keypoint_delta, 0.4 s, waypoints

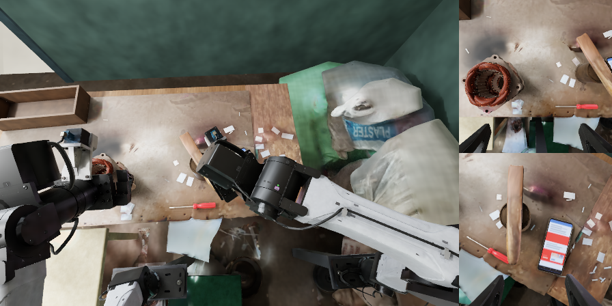R -1 526 151, -25 88 41, 83 -2 55, 66. L -265 473 113, -3 88 48, 100 0 6, 94. Camera 727, 0 94 35, 100 0 0

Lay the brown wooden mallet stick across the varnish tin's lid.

R518480486492496504501498507 L500500500505500500496500500
